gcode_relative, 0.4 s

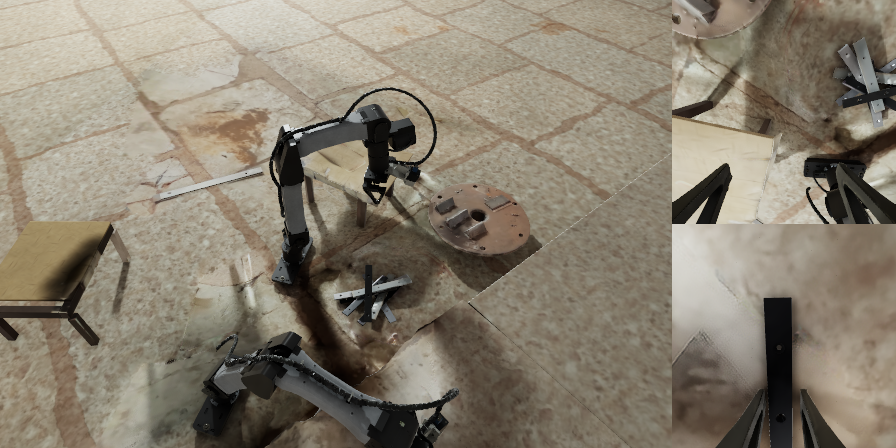R 459 -278 116, 17 23 -96, 83 -55 1, 33. L 231 385 243, 11 7 -99, 1 -100 -7, 93. Camera 408 -583 1112, -21 66 -72, 95 31 0

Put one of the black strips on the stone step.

T1 G91 G1 X-9.6 Y20.2 Z29.9 A-0.7 B0.3 C2.5 S41.2
